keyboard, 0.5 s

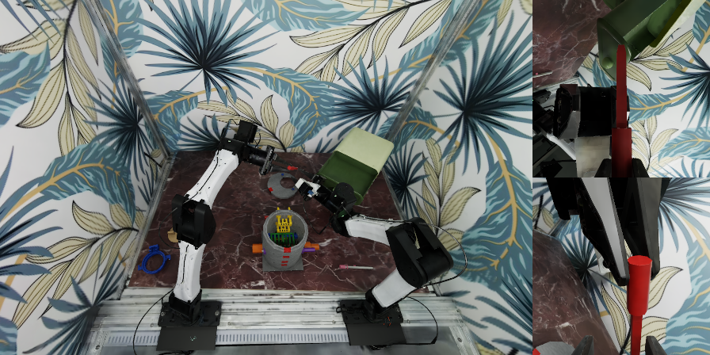R 129 642 511, -71 -7 70, 53 -70 47, 35. L 85 595 511, 94 32 -11, 31 -71 63, 13. Camera 890, 1 79 61, 100 -2 0

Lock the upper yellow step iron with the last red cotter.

R> d14 f1 s33 k13 q5 l6 L> a39 f3 w13 i17 j5 x13
